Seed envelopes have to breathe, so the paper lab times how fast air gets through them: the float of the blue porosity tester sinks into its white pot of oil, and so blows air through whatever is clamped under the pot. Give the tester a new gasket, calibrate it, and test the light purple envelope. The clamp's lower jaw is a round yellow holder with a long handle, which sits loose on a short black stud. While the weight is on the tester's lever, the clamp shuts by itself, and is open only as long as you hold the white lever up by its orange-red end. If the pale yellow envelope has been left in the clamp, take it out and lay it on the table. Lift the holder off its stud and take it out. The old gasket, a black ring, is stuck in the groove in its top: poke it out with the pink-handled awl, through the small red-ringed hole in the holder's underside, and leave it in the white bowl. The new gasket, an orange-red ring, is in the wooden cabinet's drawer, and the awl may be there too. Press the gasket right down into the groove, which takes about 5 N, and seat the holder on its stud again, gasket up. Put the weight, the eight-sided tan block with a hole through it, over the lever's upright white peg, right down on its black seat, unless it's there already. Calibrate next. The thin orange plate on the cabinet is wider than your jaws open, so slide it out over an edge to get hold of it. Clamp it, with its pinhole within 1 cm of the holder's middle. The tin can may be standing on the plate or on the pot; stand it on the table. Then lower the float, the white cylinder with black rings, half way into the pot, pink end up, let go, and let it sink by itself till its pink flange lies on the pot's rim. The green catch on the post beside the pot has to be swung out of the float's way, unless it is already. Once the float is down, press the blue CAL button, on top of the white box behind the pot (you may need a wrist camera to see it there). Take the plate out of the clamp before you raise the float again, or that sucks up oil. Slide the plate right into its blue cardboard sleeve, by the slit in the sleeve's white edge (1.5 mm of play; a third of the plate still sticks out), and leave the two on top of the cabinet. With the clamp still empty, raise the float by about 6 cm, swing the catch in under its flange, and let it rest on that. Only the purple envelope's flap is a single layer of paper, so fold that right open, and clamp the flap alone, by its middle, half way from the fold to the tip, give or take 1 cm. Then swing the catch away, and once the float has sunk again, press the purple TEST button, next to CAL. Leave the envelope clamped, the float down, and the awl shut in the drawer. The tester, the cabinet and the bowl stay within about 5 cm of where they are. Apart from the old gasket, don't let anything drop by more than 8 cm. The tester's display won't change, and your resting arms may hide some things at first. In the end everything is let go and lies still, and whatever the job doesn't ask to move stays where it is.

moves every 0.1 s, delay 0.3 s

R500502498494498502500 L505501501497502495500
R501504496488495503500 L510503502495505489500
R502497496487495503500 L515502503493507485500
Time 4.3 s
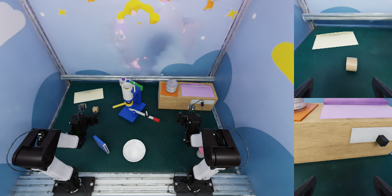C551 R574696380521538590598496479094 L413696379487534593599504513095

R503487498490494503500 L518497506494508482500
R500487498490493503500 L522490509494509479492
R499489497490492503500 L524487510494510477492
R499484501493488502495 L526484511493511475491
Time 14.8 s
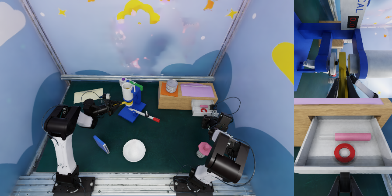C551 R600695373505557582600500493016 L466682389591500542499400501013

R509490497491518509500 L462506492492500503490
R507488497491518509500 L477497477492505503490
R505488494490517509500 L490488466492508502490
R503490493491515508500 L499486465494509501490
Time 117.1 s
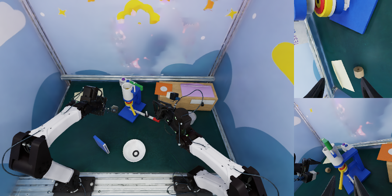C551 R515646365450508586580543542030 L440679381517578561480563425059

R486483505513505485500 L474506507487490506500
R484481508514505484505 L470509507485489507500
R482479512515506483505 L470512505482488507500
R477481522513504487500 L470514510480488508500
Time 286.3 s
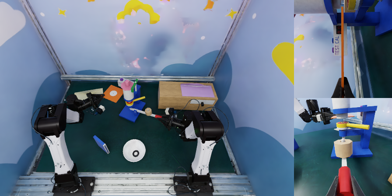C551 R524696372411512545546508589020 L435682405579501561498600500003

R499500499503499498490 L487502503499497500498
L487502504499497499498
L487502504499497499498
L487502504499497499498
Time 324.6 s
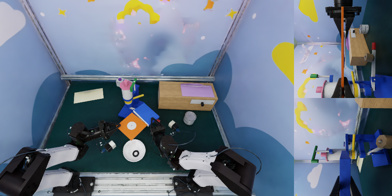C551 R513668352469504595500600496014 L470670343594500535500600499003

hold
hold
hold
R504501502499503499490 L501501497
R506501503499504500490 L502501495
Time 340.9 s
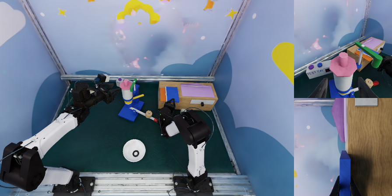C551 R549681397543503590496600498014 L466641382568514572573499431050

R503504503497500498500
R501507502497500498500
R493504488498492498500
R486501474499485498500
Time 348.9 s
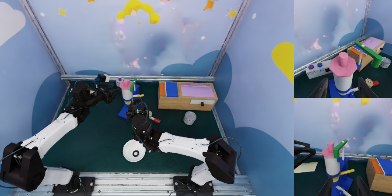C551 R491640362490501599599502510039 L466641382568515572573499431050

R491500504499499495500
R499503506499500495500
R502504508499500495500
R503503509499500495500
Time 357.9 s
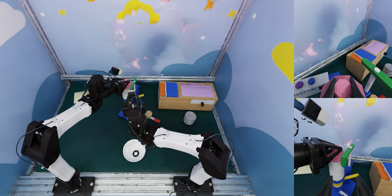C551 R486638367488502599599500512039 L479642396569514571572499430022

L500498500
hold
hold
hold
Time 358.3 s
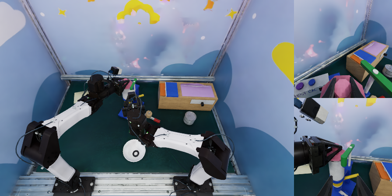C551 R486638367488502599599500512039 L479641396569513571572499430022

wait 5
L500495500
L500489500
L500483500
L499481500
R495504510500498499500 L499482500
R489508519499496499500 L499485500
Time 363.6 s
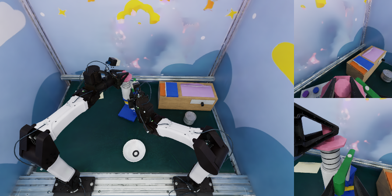C551 R488641382473504596596499527030 L479627396569511571572500430022

R512492498502494502500
R511493498502494502500
R511493499502494502500
R511493499502494502500 L500498500
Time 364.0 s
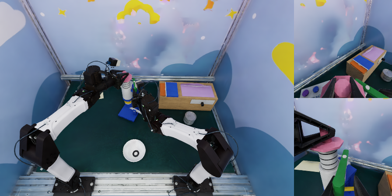C551 R490641383467504594594500533030 L479628396569512571572500430022

R511494499502494502500 L500497500
R510494499502494502500 L500497500
R510494499502494502500 L501498500
R509494500502494502500 L501498500
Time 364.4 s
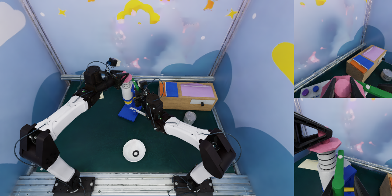C551 R492641384461504592592501539030 L479628396569512571572500430022

R508493501502494502500 L500498500
R508493501502495501500 L500497500
R507493502502496502500 L500497500
R507493502502497501500 L501497499
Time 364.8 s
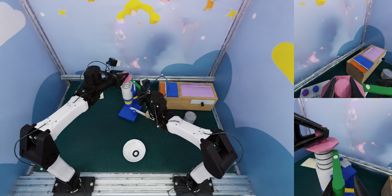C551 R495641386455504589589501545030 L479628396569512571572500430022

R506493502 L501497499
R504494501 L501497500
R503493500 L500497500
R503493500 L500497500
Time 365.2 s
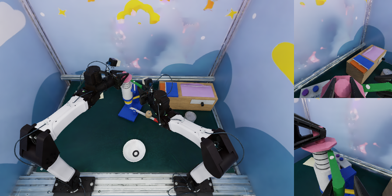C551 R496641387451504587587502549030 L479628396569512571572500430022

R504493501 L500497500
R504493501 L501497500
R504494500 L501498500
R503494500 L501498500
R502494500 L500497500
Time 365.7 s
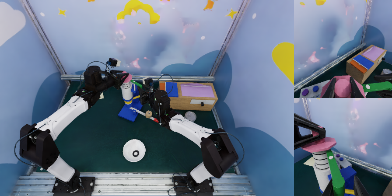C551 R496641387450504586586502550030 L479628396569512571572500430022

R502494500 L500497500
R502494500 L500497500
R502494500 L500497500
R502495500 L500497500
R501495499 L500498500
R501496499 L500497500
R501496499 L500497500
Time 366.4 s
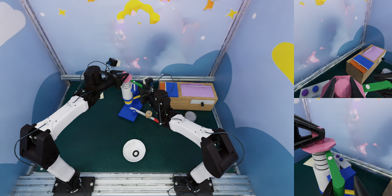C551 R497641387450504586587502550030 L479628396569512571572500430022

R501496499 L500497500
R501497499 L500497500
R501497499 L500497500
R501497499 L500498500
R501497499 L500498500
R500497499 L500498500
R500497499
R500497499
R500497499
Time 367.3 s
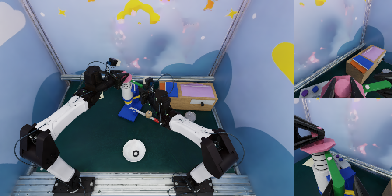C551 R497640387450503587587501550030 L479628396570512571571500430022

R500497499
R500497499
R499498499
R499498499
R500498500
R500498500
R499498500500500501511 L499504501501500499500
R499498500500500501511 L499509501502500499500
R507502487498500501507 L500511501
R514507475496500501500 L501511500
R515509475495500500500 L500506500
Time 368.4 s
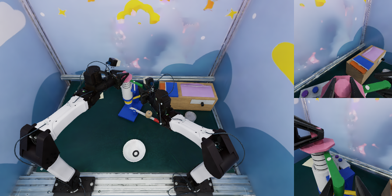C551 R497640387451503587587501549038 L479628396570511571571500430022

R521517480490503503500 L500507500
R525533487484506505500 L500510499
R525545490480507505500 L500511499
R529545498477509507500 L500507499498500501500
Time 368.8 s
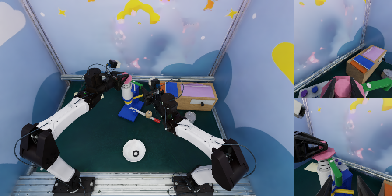C551 R503631380452494588588504548041 L479630396570510571571500430022

R533545506475511509500 L500503500497500502500
R537549510472513511500 L500503500497500502500
R538552510471513512500 L500503500497500502500
R537544510472512514500 L500503500497500502522
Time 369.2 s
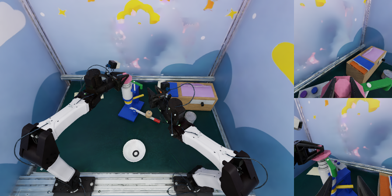C551 R512630375459493591589517541041 L479631396570508571571500430022

R537534510473512515500 L500503500498500502522
R533535510473510515500 L489509490495501502514
R530534508474509514500 L479520479492502502500
R521536506476506511500 L478523475492503502500
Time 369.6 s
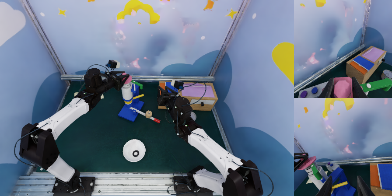C551 R526631377473500596589538525041 L479629396570508571571500430037

R518539505476504510500 L473511472494500497500
R516538505476503510500 L474499473497497491500
R515536504477502510500 L475495475498495488500
R520536505476504512500 L479502472496493484500
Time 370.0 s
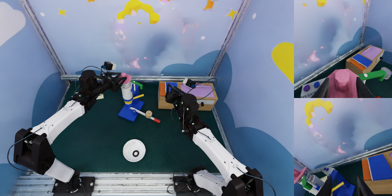C551 R537632379483508598583555510041 L474630391571509570571499429044

R525537505474506514500 L484512470492491480500
R530542510472509516500 L484526468488488478500
R530547513470509517500 L484529469486486476500
R529554517468509518500 L483527470487486475500
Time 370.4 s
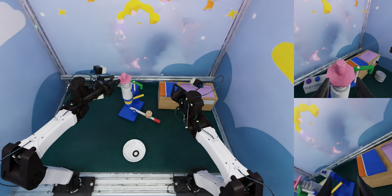C551 R546633380489516598575566498041 L467627382568501573573491432044

R529556518468509519500 L480526471487485474500
R528554518469510520496 L478526472488485474500
R527553518470510521500 L477527472488484474500
R527553518470510522495 L477526473488484474500
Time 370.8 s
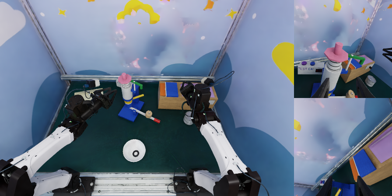C551 R559635385499528596561576478041 L464635370560495580574468442044

R526554518469511522500 L477526474488484473500
R526555518469511523495 L480526476489484473500
R524555517470511523500 L483528478490484473500
R525556515470512524495 L490534482489485476500
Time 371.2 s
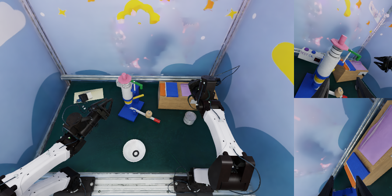C551 R571640393505543590541581459036 L460639359549489586569445453044

R525556513470512524500 L493538486488486479500
R524553514471511523500 L494535490488487481500
R524551514473510521500 L494531491490487481500
R515548507476507517500 L493527495491489486500
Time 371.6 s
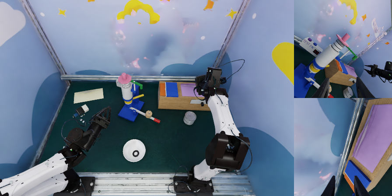C551 R580644402507555583522581445031 L459643351539484591557427462044

R511552509479505514500 L494527494492490487500
R508554513482503511500 L495527493492490487500
R506552513484501509500 L496525493493492490500
R501560511483500507500 L496528492492491488500
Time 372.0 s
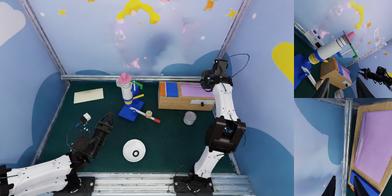C551 R592648411508565575500576435030 L462649347529485595543414473044

R495565508483498505500 L496531491491490487500
R493558500483497505500 L501533488490490483500
R493550493484497505500 L501533488490488480500
R492541490485496505500 L502534488489488480505
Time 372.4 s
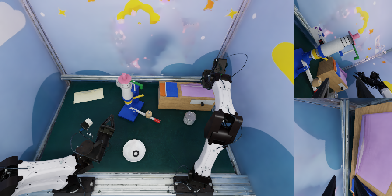C551 R595654418507568573496573432030 L464653344522486597531407480044

R493538489486497505500 L502531489490488481505
R492538489486497504500 L501524491492489484500
R492538489486497504500 L502521492493491490500
R492539489486497504500 L502520493495494496500
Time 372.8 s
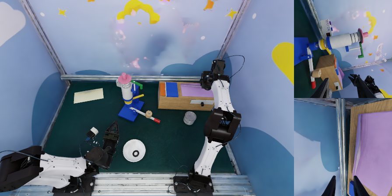C551 R596658419507570571495571430030 L468661340514492599514402490047

R493539489486497504500 L502519493496496501500
R493538489486497504500 L502521494496497505500
R494535490487498504500 L502518495497498505500
R496525491490498503500 L503517496497498506500
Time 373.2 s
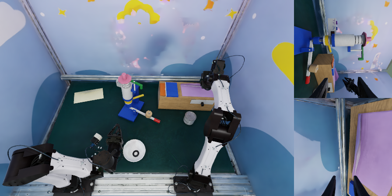C551 R595658419506570571495571430030 L470663337508495600499400495048

R497512493494499502500 L503519496497499508500
R499502495 L502517496497499508500
R499498498 L499515497497499508500
R500497500 L496513498498498507500
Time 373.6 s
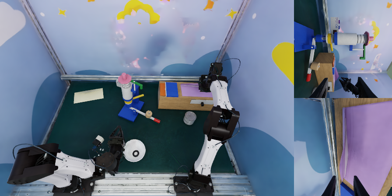C551 R594668417502578563495563422030 L473666336507497600496400497048

R501496501 L495512498498498508500
R501496501 L495511498499499508500
R501496501 L496511498499499508500
R500496501 L496511498499499508500
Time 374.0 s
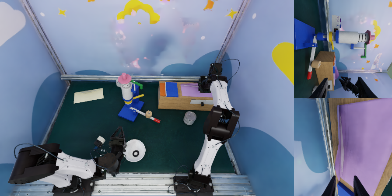C551 R593669416501579561495561421030 L474667335508498600495400498048

R501496501 L496512498499499508500
R501496501 L496512499498499509500
R501496501 L496512499498499509500
R500496501 L496511499499499508500
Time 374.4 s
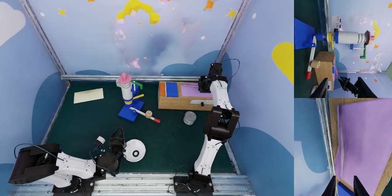C551 R593669416501579561495561421030 L474666335508497600494400498048

R500496501 L496507499499499504500
R500496501 L497504500
R500496501
R500496501
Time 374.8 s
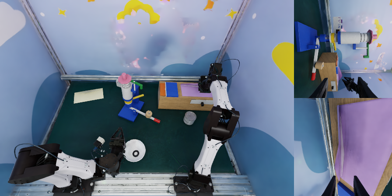C551 R593669416501579561495561421030 L473669335507499600501400499048

R500496501
R501497501
R500497501
R502505495494502499500
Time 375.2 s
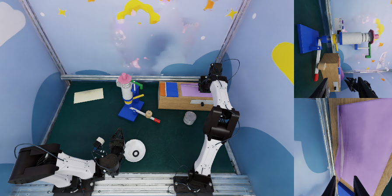C551 R593669416501579561495561421030 L473670335507500600503400499048

R503513489486503498500
R505515492485503499500
R504524496484503499500
R503530503486502500500
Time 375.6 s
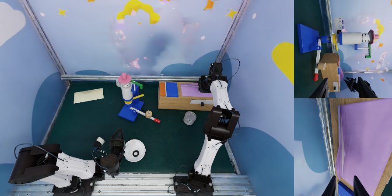C551 R594667416502579561495561421030 L473670335507500600503400500048

R502527509490502499500
R502524517495501499500
R502523521499501498500
R502528518
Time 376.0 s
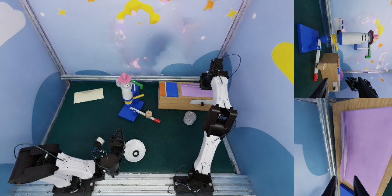C551 R596666418504582556494557418030 L473670335507500600502400499048

R501533515496501499500
R497528511496500501500
R493523507497499503500
R493517503497499503500
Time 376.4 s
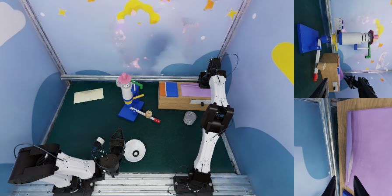C551 R596669423504582557495557418030 L473670335507500600502400499048

R494514502498499503500
R495515501497500502470
R496515501497500502470
R496515500497500502489
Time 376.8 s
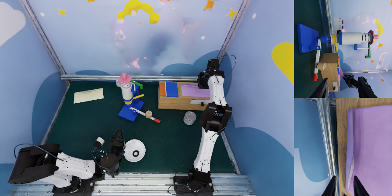C551 R596672426504582557495557418030 L473670335507500600502400499048

R496515500497500502500
R496515500497500502500
R497515500496500502500
R500509491497500501499
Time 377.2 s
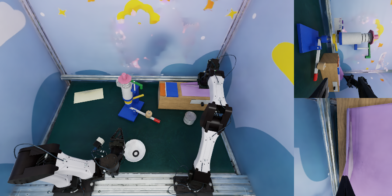C551 R596672426503582557495557418001 L473670335507500600502400499048

R503503483
R503503478498499501499
R503503473496498501499
R501502470496497500499
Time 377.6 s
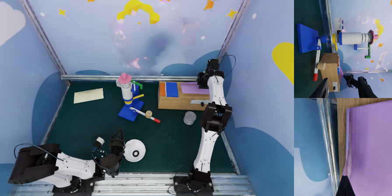C551 R596673426503581558495558419001 L473670335507500600502400499048

R501500468495497499499
R501502464494498500499
R501503461493499500499
R500503472493501501499
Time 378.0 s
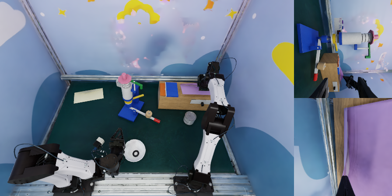C551 R595673423502580560496560420001 L473670335507500600502400499048

R498503484494502501499
R499504490494503501499
R500504489494503501499
R501503489494502501517
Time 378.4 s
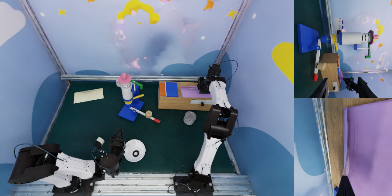C551 R594673417501580559497559420001 L473670335507500600502400499048

R501504489494502501517
R501503491495502501513
R502497495
R503493498
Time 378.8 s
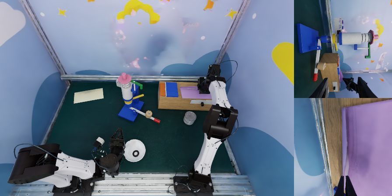C551 R593674416501582557496557418010 L473670335507500600502400499048

R503493500
R503481486499499499500
R502470470497498500500
R502469465497498499500
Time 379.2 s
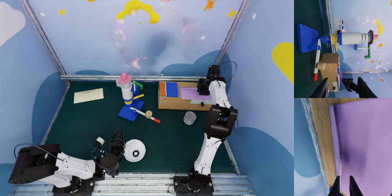C551 R593676414500584554494554416017 L473669335507500600502400499048

R501469465
R505484474501499497490
R507505479500500496490
R505520490498500497488
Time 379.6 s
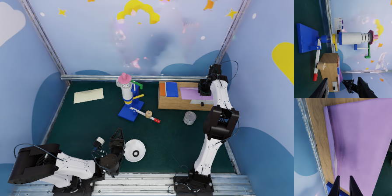C551 R593674410499587550494549413017 L473669335507500600502400499048

R504521499498500497495
R503512506500499497500
R502512508
R502514506
